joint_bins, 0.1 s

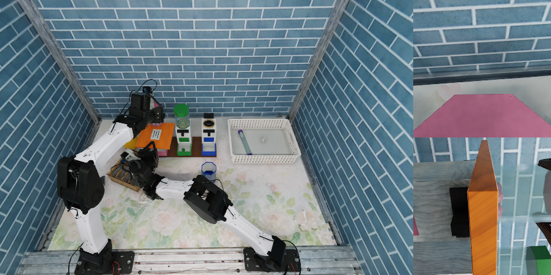R joints 62 149 112 41 67 -93, 428 167 162, 100 -9 2, -2 -2 100, 6. L joints -17 113 101 -21 -12 -7, 558 169 237, 85 -4 -53, -5 -100 -1, 65. Camera -120 -62 867, 64 -1 -77, -1 -100 0

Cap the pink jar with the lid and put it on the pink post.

131 124 122 131 131 127 0 128 128 128 128 128 128 116
